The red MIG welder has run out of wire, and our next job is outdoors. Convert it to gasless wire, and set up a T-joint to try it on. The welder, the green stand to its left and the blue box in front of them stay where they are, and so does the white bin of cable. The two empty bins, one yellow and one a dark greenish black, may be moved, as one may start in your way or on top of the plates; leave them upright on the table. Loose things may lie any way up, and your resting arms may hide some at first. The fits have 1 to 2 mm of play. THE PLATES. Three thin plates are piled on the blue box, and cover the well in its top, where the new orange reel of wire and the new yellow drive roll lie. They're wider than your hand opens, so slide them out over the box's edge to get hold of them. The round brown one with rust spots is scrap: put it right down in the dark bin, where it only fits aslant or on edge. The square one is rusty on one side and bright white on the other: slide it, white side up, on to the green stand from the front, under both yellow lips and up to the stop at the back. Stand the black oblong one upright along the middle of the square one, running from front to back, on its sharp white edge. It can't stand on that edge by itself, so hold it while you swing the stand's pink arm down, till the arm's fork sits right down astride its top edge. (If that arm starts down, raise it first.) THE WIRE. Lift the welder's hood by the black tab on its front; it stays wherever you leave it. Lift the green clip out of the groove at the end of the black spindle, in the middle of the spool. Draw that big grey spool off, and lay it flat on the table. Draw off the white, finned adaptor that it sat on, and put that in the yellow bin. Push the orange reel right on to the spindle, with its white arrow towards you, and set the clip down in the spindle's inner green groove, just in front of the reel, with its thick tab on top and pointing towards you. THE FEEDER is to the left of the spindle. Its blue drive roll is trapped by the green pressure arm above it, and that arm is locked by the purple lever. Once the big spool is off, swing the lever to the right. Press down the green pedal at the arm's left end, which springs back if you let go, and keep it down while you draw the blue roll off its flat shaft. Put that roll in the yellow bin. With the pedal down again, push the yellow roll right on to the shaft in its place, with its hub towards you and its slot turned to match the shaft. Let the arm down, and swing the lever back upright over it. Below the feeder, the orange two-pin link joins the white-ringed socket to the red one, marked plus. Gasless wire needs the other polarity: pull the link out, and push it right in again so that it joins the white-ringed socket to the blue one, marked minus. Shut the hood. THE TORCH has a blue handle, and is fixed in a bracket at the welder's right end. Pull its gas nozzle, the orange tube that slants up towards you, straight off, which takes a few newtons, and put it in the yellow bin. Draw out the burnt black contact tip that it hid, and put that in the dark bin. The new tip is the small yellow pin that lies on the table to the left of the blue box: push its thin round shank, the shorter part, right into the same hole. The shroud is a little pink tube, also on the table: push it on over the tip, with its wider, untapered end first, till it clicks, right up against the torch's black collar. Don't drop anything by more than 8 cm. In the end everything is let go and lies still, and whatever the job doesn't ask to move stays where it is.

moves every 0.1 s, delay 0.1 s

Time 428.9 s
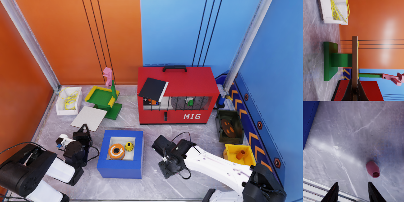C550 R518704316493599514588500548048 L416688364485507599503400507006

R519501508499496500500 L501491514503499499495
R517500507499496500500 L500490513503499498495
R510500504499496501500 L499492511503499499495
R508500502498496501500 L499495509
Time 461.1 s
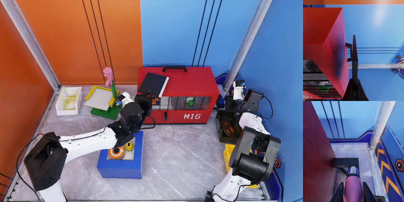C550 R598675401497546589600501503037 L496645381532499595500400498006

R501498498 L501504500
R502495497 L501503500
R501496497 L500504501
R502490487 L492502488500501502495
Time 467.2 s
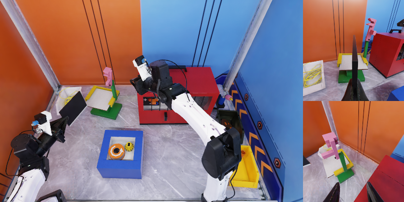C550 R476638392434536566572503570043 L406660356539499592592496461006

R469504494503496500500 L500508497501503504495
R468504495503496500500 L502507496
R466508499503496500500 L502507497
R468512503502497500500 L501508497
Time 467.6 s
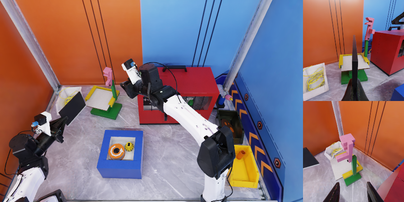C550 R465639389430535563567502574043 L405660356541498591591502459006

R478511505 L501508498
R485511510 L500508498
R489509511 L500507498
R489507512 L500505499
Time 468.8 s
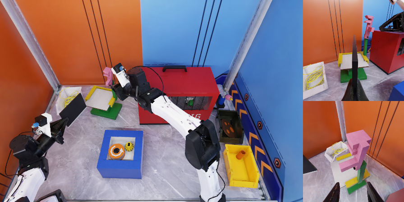C550 R454647393429535561565501576043 L405662355541499591591502459006

R496503504
R497501502
R497500502
R497501502
R497501502
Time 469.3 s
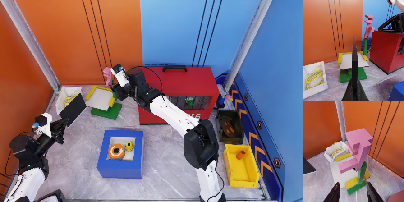C550 R453648394429535561565501576043 L405662355541499591591501459006

R498501502
R498502501
hold
hold
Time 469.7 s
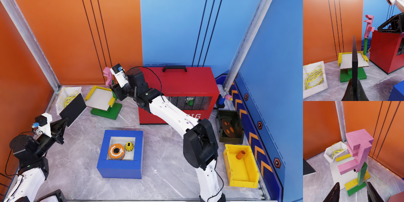C550 R453648394429534562566501575043 L405662355541500591591501459006

hold
hold
hold
R500501500500500500460 L505501505500499500495
R501501500500500500460 L509503510500498500495
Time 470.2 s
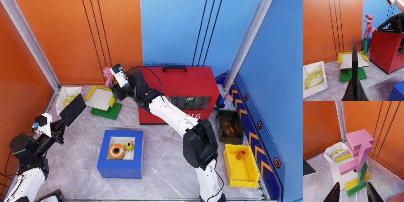C550 R453648394429534562566500575033 L405662355541500591591501459006

R501501500500500500478 L511503514501496500495
L509502516502494500495
L506498516503493501495
L505496516504492501495
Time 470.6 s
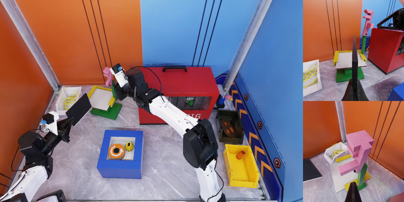C550 R453648394429533562566500575000 L410665359542502591591498458006

L505495517505492502495
R501502500 L505493517506492502495
R497501501 L505491518506492502495
R493500502 L504487518507492502495
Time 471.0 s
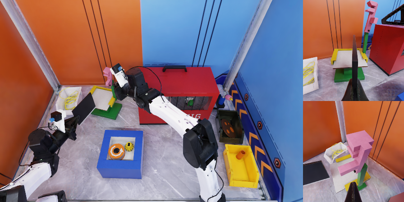C550 R453648394429533562566500575000 L414669364538505592592497462006

R490499503 L504484519508492502495
R487497504 L504481520509492502495
R488496502501500500500 L504479521510493502495
R489496502 L504480521509493501495
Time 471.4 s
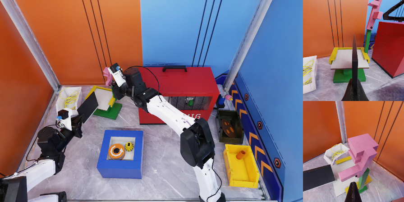C550 R450648396428532562565500576000 L417672368534506594594497466006

R489498502501501501500 L503481521509494501495
R488497503502501502500 L503481521508494501495
R487498503502501504500 L503482521508495501495
R485496503503500505500 L503482521507496501495
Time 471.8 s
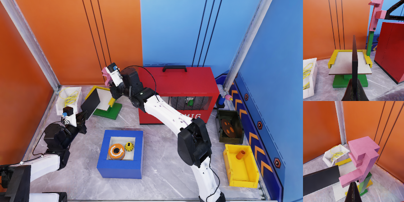C550 R447648397429531563567499575000 L419672373530505595595498470006

R483495502504499506500 L503483522507496500495
R483494501505499507500 L503483522507497500495
R486494500504499505500 L504484521507498500495
R490494499503499504500 L504484521506498500495
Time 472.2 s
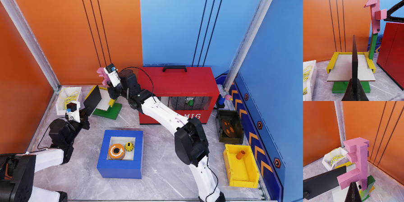C550 R444649398429527565567499574000 L421672379528505596596499472006

R493495498502499503500 L504485521506498500495
R494495498501499503500 L505485521506499500495
R494497498 L505486521506499500495
R495498498 L505486520506499500495
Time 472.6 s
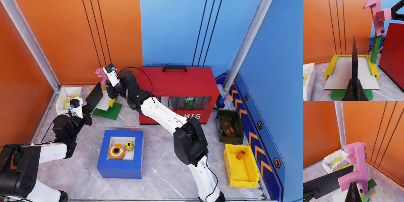C550 R443648398428524565567499574000 L422672385528504596596499472006

R495500498 L504486515506499500495
R496500498 L503486514505499500495
R496500498 L503486513505499500495
R497500498 L504486514505499500495
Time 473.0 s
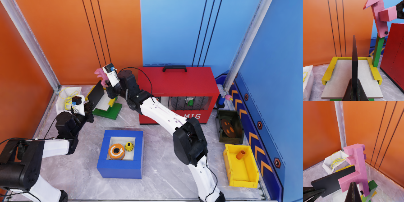C550 R443647398428523565567500574000 L423672389527504596596499473006

R498500498 L504487512505499500495
R499500498 L504487511505499500495
R499500499 L503487511505500500495
L504487513505500500495
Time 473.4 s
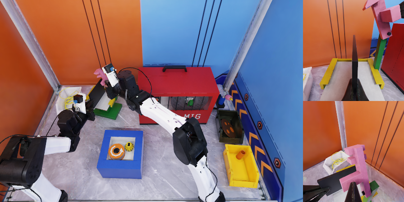C550 R442647398428523565567500574000 L424673391527504596596499473006

L504487512505500500495
L503487509505500500495
L503487506504500500495
L502487505504499500495
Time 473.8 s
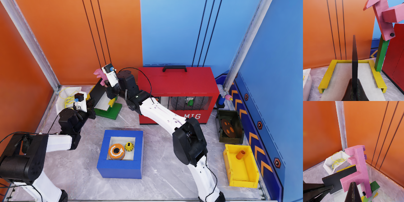C550 R442647398428523565567500574000 L424673393527503596596499473006

L502487505504499500495
L502487505505500500495
L502488504504500500495
L501491502504500500495
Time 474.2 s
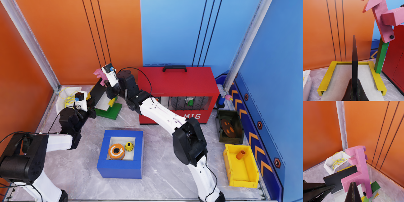C550 R442647398427523565566500575000 L424672394527503596596500473006

L500492501503500500495
L500493500
L500494500
L500495500
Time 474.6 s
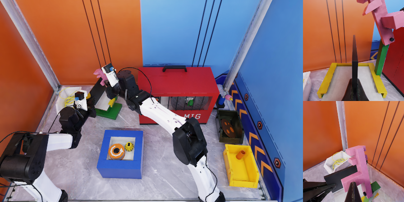C550 R442647398427523565566500575000 L424671394527501596596500473006

L500496500
L500497500
hold
hold
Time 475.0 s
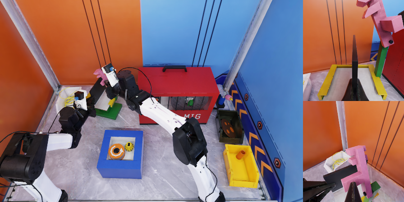C550 R442647397427523565566500575000 L424670395527500596596500473006

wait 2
L498503500
L496505501500499500495
L496508501
L496512502
L497514502
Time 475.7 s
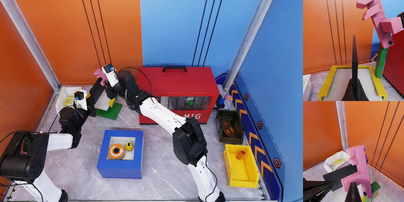C550 R442647397427523565566500575000 L424669395527499596596501473006

L496515501499499501495
L496511500
L496508499
L496507499
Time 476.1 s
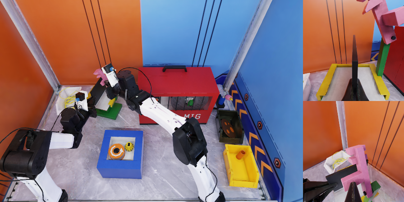C550 R442647397427523564566500575000 L424672396527498596596501473006

L496508498
R497501501501500501500 L496509499
R494502501502499502500 L497509499
R492504502503499502500 L497509498
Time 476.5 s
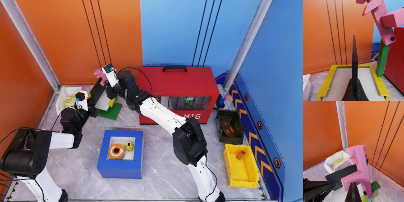C550 R442647397427523564566500575000 L424672396527498596596502473006

R489505503503499503500 L497507498
R487507503502499502500 L498506498
R486508503 L499504499
R487508502
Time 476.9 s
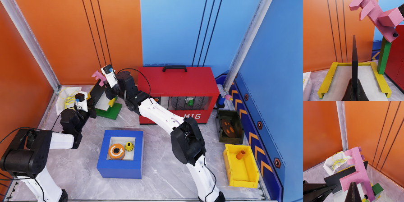C550 R440649398427522564566500575000 L424673395526499596596501474006

R489508501
R491506500
R491505500
R491504500502500502500
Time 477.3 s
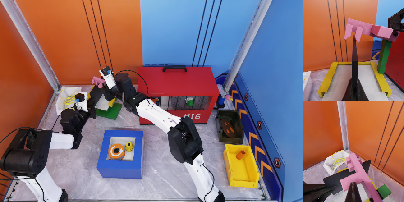C550 R438652399426523564566500576000 L424673395526499597596501474006

R491504500503500503500
R492502500503500503500
R492503500502499502500
R494504499
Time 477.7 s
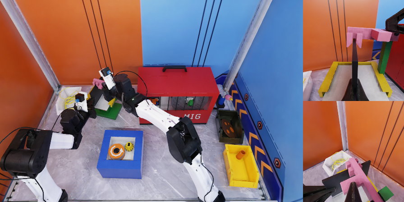C550 R437653399427521565566500575000 L423674395526499597597501474006

R494503499
R495502499
R495503499
R496502499
